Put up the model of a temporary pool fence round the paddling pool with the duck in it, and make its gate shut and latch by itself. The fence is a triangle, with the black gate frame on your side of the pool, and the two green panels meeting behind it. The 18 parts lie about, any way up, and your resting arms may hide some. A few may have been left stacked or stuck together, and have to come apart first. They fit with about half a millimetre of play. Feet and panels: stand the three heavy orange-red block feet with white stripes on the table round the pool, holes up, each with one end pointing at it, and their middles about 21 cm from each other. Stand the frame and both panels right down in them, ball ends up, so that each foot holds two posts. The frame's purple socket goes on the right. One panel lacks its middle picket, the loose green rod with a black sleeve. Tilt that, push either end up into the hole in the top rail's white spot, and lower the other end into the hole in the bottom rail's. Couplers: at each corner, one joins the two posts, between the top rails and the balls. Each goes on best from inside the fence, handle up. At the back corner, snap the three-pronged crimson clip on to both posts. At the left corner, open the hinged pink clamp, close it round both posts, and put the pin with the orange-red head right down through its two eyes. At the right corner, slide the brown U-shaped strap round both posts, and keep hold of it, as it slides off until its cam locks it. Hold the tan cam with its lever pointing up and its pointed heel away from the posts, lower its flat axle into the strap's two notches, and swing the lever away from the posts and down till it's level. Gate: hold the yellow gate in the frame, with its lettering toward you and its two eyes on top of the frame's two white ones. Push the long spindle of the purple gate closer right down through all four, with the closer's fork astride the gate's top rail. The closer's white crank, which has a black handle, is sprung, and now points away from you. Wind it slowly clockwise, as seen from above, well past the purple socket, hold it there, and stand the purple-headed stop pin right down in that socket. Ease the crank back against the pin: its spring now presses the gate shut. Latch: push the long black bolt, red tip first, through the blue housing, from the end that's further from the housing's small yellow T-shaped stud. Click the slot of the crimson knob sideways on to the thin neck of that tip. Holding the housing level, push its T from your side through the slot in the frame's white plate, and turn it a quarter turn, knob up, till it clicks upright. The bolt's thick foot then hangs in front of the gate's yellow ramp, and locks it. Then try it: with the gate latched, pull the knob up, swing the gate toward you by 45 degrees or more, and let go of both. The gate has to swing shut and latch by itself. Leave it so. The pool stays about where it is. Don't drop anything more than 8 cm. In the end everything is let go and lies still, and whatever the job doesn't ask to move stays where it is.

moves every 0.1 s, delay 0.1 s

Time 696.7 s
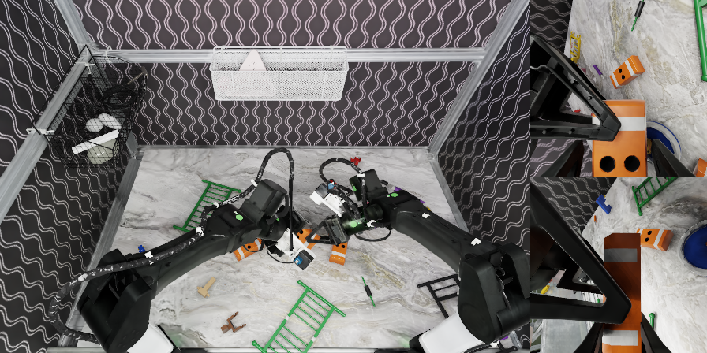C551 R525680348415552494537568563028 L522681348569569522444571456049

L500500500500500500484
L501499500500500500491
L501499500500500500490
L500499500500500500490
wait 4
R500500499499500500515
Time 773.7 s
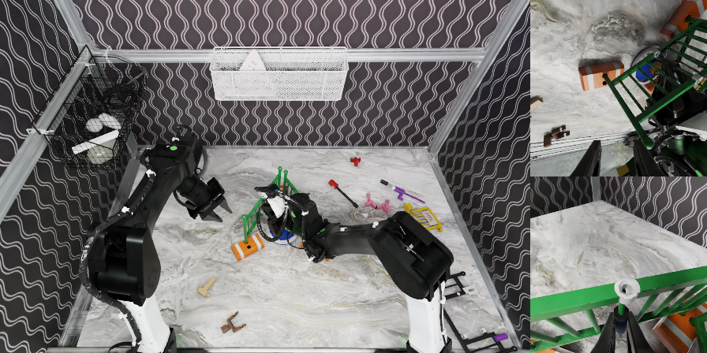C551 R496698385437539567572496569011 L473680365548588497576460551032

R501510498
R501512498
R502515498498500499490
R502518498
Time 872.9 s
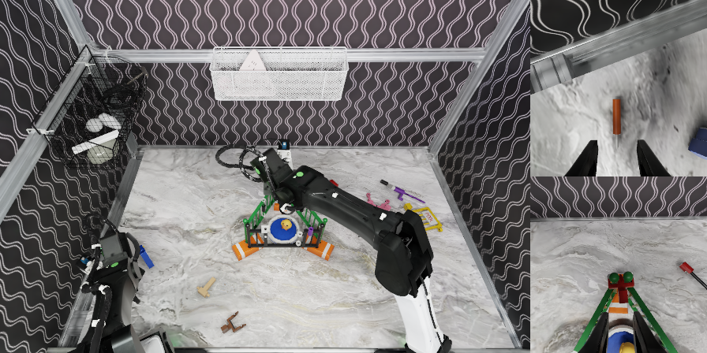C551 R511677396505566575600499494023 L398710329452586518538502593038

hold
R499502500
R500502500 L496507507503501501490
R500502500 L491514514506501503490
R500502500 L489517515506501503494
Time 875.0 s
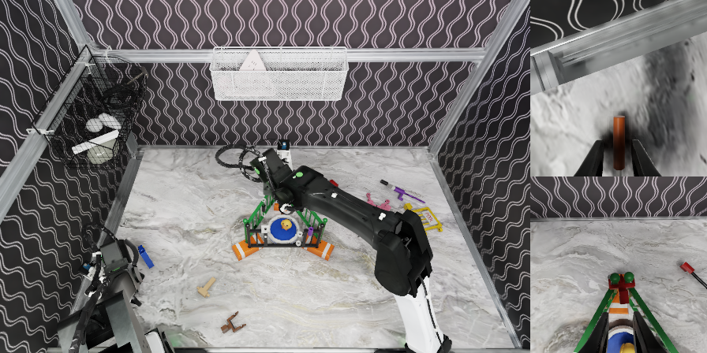C551 R511677396505566575600499494023 L395721330452586517537502593027

L500500500500500500472
L500500500500500500490
L500500500500500500492
L500500499500500500492
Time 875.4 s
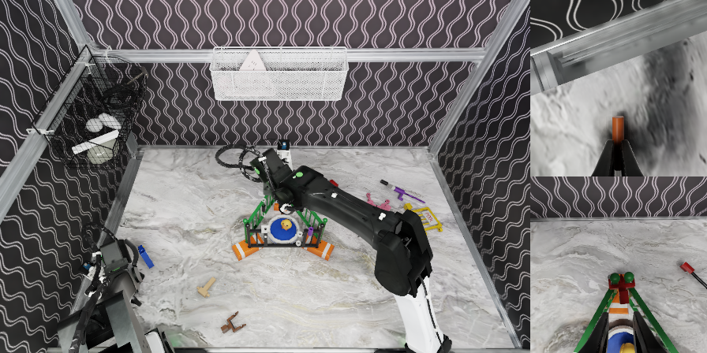C551 R511677396505566575600499494023 L395721330452586517537502593009

L500500499500500500492
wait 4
R490486505502478502516
R480472509503455504516
R506451512509449504509
R533421517518451507500
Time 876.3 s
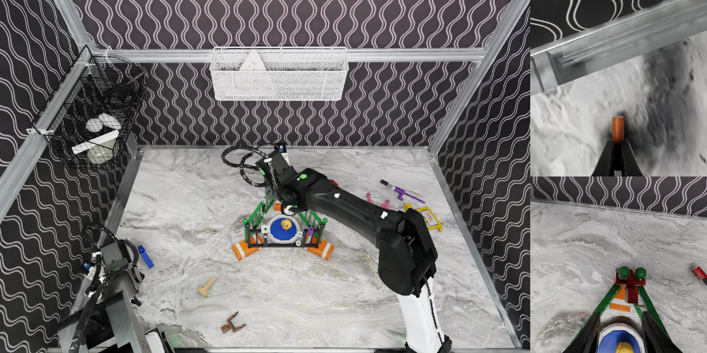C551 R510682397492570571599497514039 L395721330452586517537502593009

R557431517521463506500
R563454518520471504500
R557492514514477501500
R551518512508480500500
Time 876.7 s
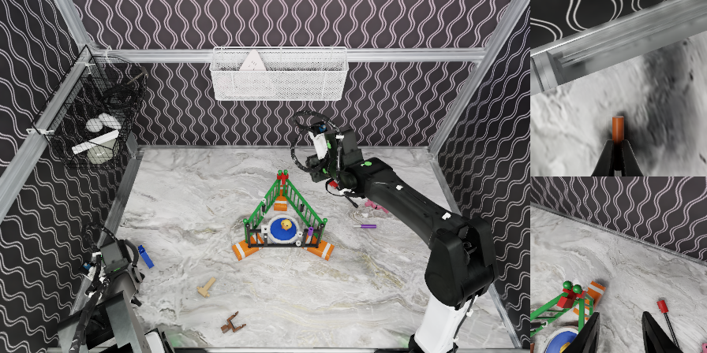C551 R539670405471561574592497539039 L395721330452586517537502593009

R548523505507481502500
R549517503509483504500
R551514498512484505500
R553511494513485505500
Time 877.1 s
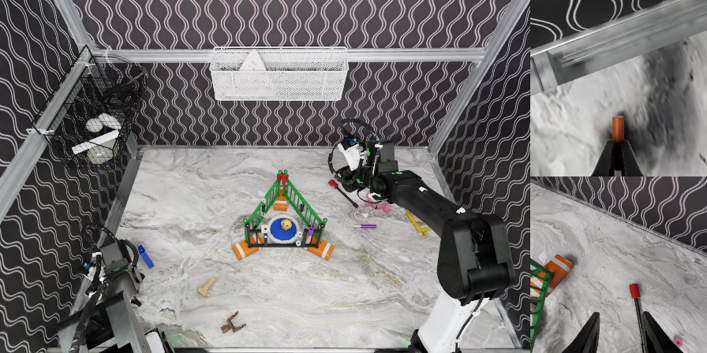C551 R559685406466564569589498546039 L395721330452586517537502593009

R551508487515485505500
R550504482517485505500
R549502474520485504500
R549500469522486504500
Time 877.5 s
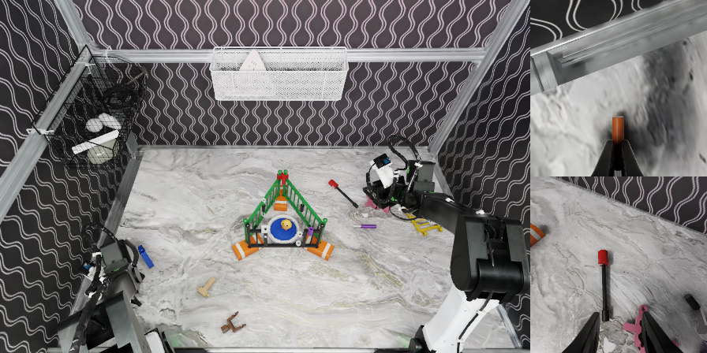C551 R582698400461560569587500549039 L395721330452586517537502593009

R555506464519495503500
R562512462515505501500
R529513479509501502500
R494512499505495503500
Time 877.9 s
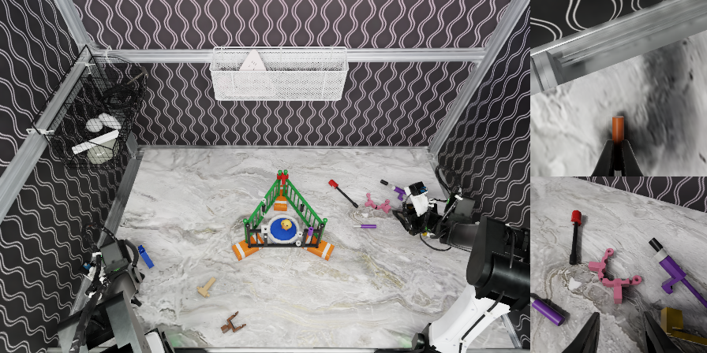C551 R605709385464554576590500543039 L395721330452586517537502593009

R476502512506489503500
R478496509505491503500
R491486507506494502500
R494483507507495501500
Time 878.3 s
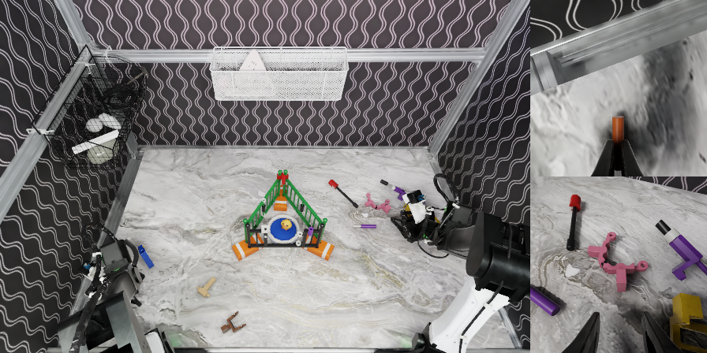C551 R602715385461554574589502546039 L395721330452586517537502593009

R495484506506496501500
R495484506506496501500
R496486505505496501500
R497488504504497501500
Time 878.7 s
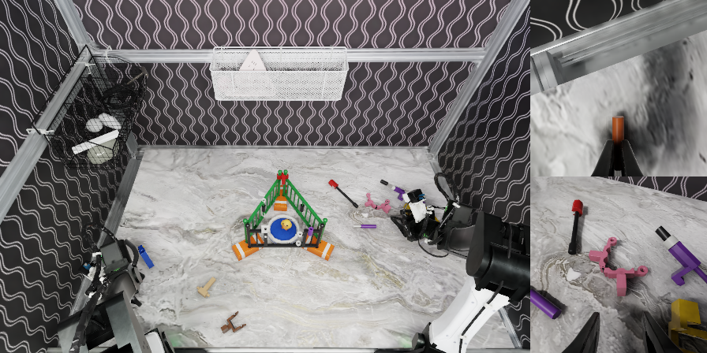C551 R602713386459552575588501547039 L395721330452586517537502593009

R498491502503498500500
R499495500
R500497500
hold
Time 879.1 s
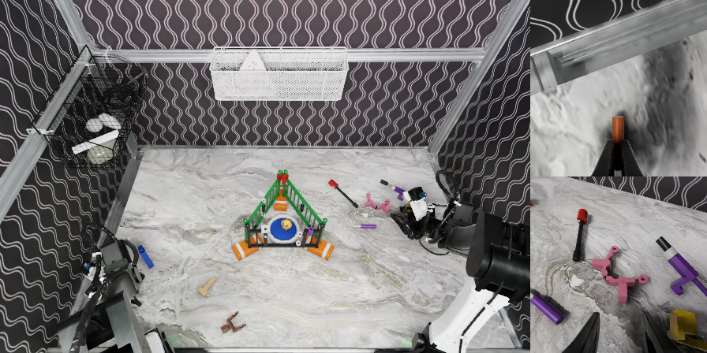C551 R601711387457549576587500549039 L395721330452586517537502593009

hold
hold
hold
R499505510501502499490
R497509520502504498490
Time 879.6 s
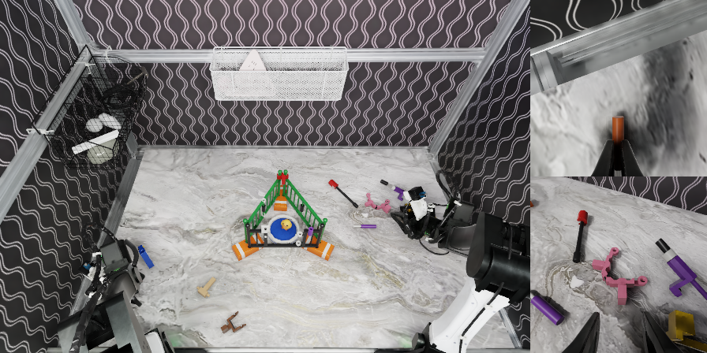C551 R601710387457549576587499549035 L395721330452586517537502593009

R494513523501503498495
R493519522499503499500
R494521517497503500500
R494521513496502501500
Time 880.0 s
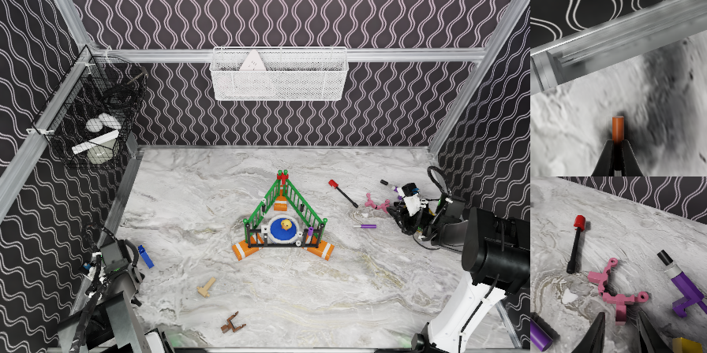C551 R598712393458548577587496550030 L395721330452586517537502593009

R496517509496502501500
R499514505496503501500
R501512503496503501500
R501512502496503501500
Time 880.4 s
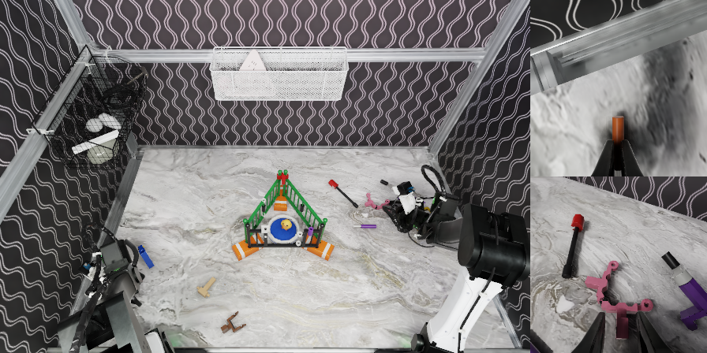C551 R597714395457548577586496550030 L395721330452586517537502593009

R501512502497502501500
R501512502497502501500
R500511501497502500500
R500506501
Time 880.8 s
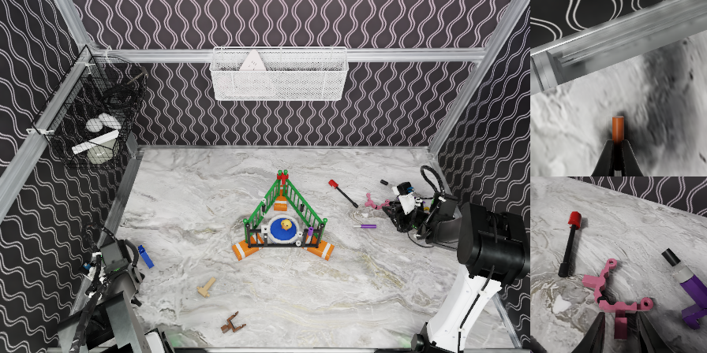C551 R597716395458549576587498549030 L395721330452586517537502593009

R500502501
hold
R501501500500500500470
R500501499500500500470
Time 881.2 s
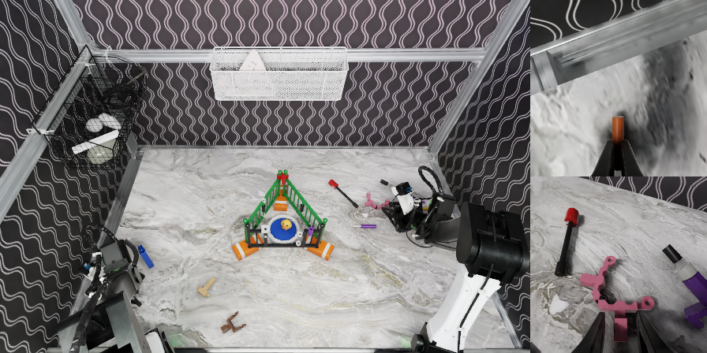C551 R597716395459550576588498548011 L395721330452586517537502593009

R500500499500500500488
R500501499500500500491
R500501499500500500491
R500501499500500500491
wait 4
L505497492495500497492
L509495483491500495492
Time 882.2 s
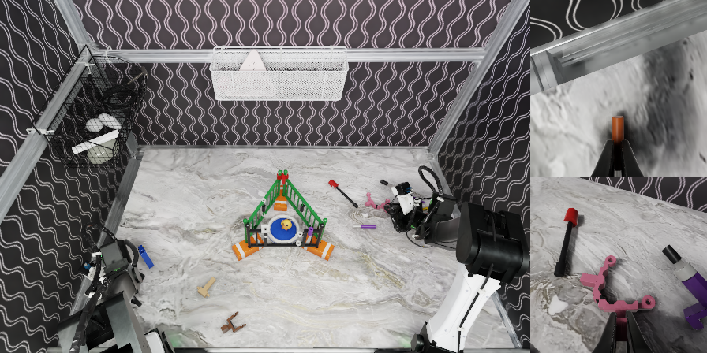C551 R597716396459550577588498548009 L395721330452586517537502593009

L511486490493503494492
L511478500498507494492
L519472521504519492492
L528471534508529490492
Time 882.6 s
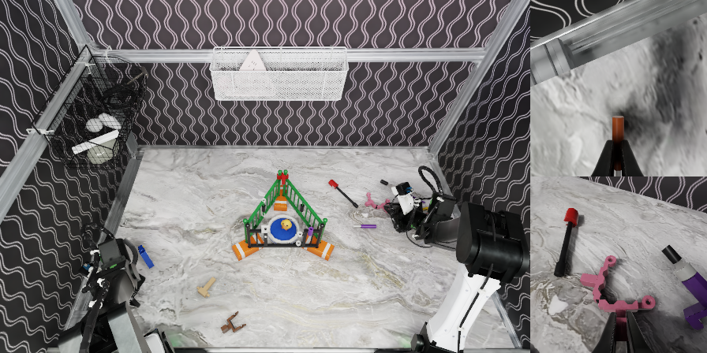C551 R597716396459550577588498548009 L398717327458590513541506591009

L543472546511542489492
L555472553514551489492
L564472556518557491492
L568472556522560492492
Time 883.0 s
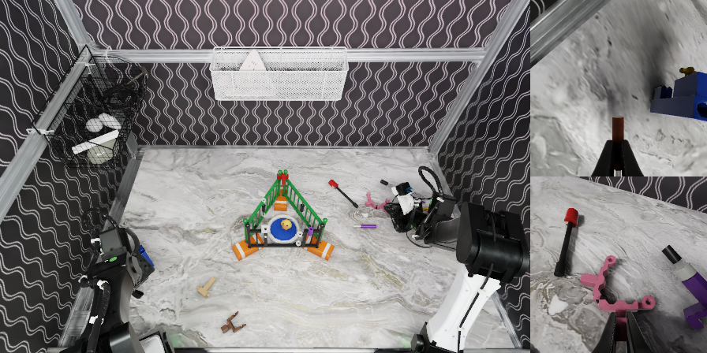C551 R597716396459549577588498548009 L411710338477592533572493569009

L566480550524557495492
L563485546526553497492
L552505529519541497492
L542524511511531497492
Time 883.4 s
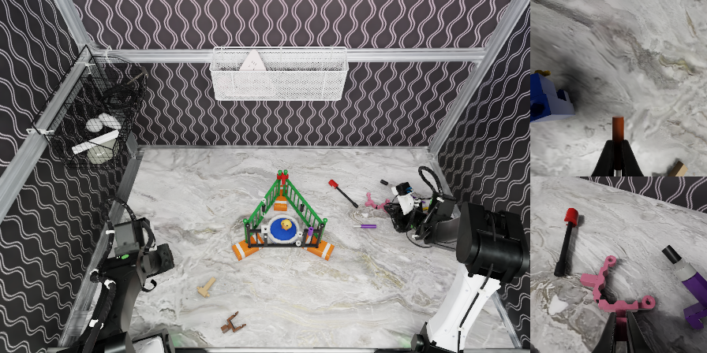C551 R597716396459549577588498548009 L433707348510585552597479516009

L526529501504519497492
L516524498502511498492
L508508506505506499492
L505499510506504499492
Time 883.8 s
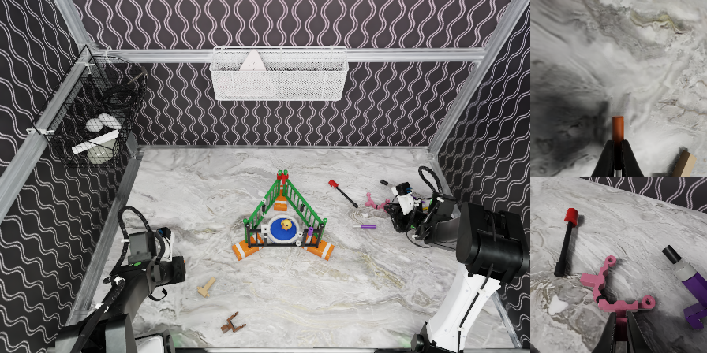C551 R597716396459549577588498548009 L439718344519587546597477504009

L504495512507504499492
L504495511506503499492
L504495511506503499492
L504495510505503498492
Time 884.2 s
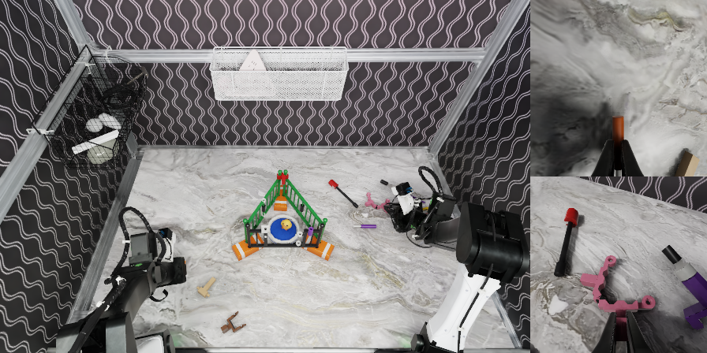C551 R597716396459549577588498548009 L439718344519586547597477503009

L503496509505502499492
L502497506503502499492
L501497504
hold
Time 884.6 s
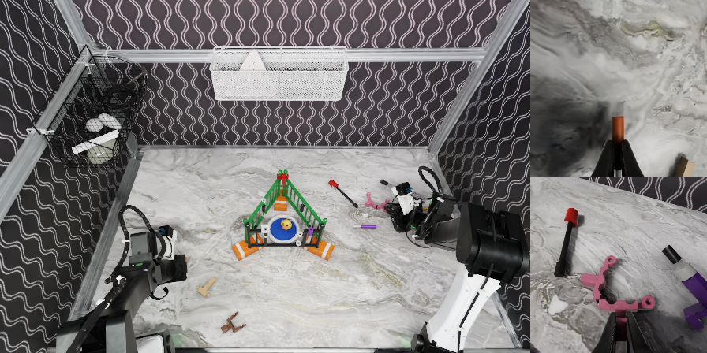C551 R597716396459549577588498548009 L440717347521584550597476500009

hold
hold
hold
L499502503501499500492
L498504505503499501492
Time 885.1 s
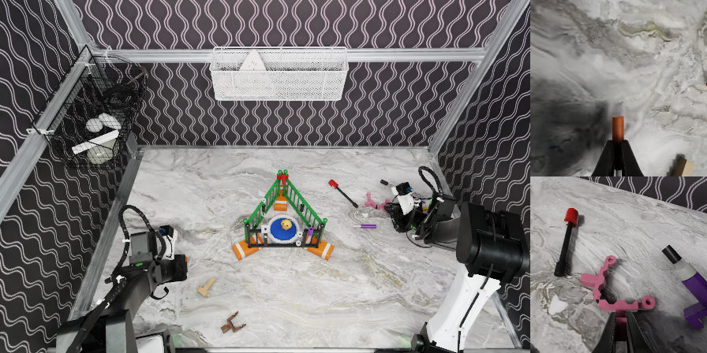C551 R597716396459549577588498548009 L440717347521584550597476499009

L498504505
L499506501501499500492
L500509497
L500511495498499500492
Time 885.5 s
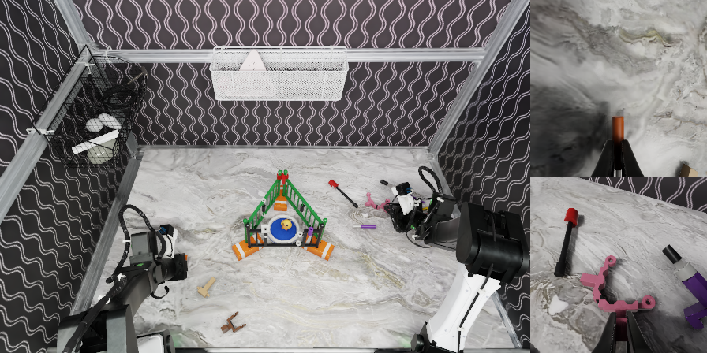C551 R597716396459550577588498548009 L440717348521583552597476499009

L501511494497499500492
L500507496
L500505497
L499504497
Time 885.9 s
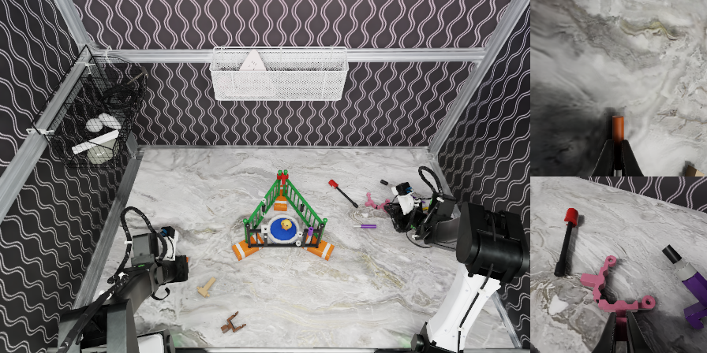C551 R597716396459550577588498548009 L440719348521584551597476499009

L499504497
L499504496
L499504496
L499504496
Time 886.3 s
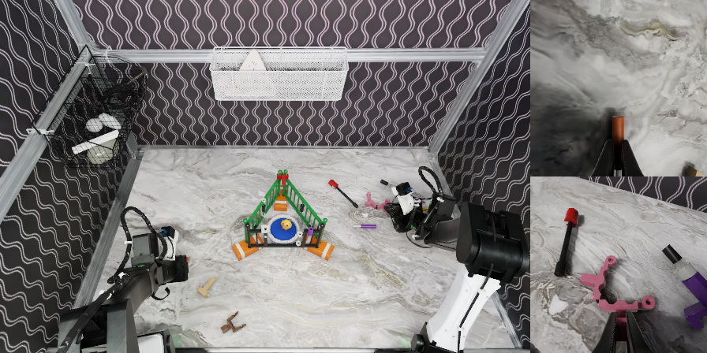C551 R597716396459549577588498548009 L440720347522584550597476499009

L499503498
hold
hold
hold
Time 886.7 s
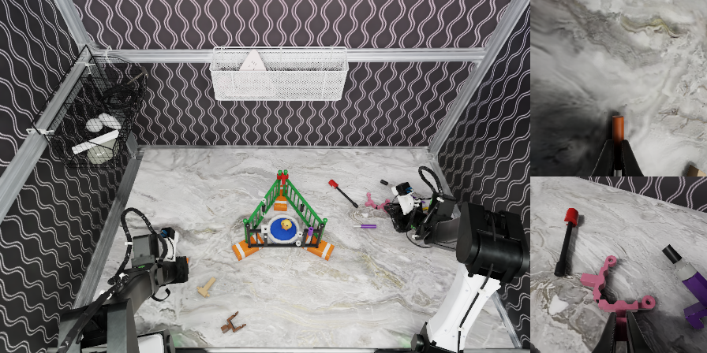C551 R597716396459549577588498548009 L440720347521584550597476499009

L499501499
L499501498
L500501498
L500501498
hold
L500501498
L500501498
L500501498499500499514
L500501498499500499508
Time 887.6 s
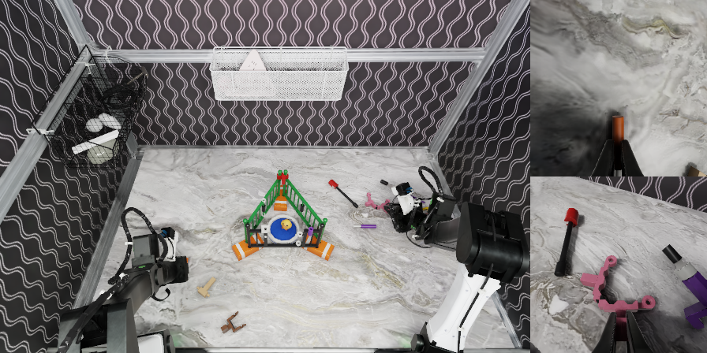C551 R597716396459550577588498548009 L440720347521584551597476499009

L500501498499500500505
L499502497
L500502497
L500502498
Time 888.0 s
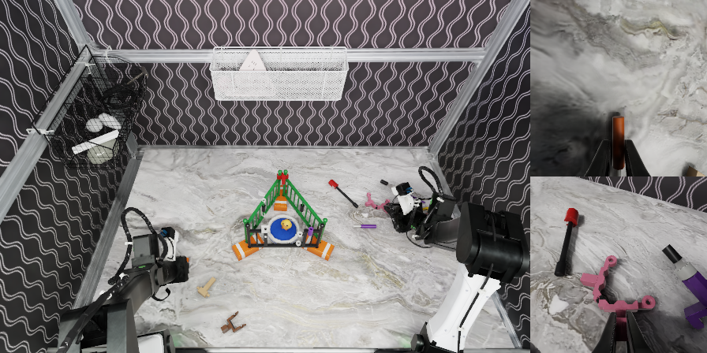C551 R597716396459550577588498548009 L440720348521583551597476499016

L500502498
L500502498
L500502498
L500502498
L500502498
L500501498
hold
L500500487495500499500
L501500476491501498500
L501494472491502497500
L500489474493502498500
